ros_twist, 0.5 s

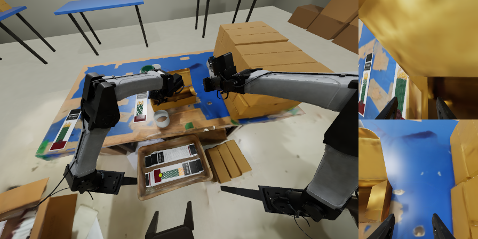R 513 -95 146, 77 17 -61, 28 -95 9, 51. L 463 229 79, 44 62 -65, 26 -78 -57, 53. Camera 31 17 528, 52 8 -85, 8 -100 -4

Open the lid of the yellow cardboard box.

right_twist: {linear: {x: 0.000, y: 0.000, z: 0.000}, angular: {x: 0.00, y: 0.00, z: 0.00}}
right_gripper: {position: 0.051}
left_twist: {linear: {x: -0.022, y: 0.048, z: 0.020}, angular: {x: 0.03, y: 0.05, z: 0.00}}
left_gripper: {position: 0.054}
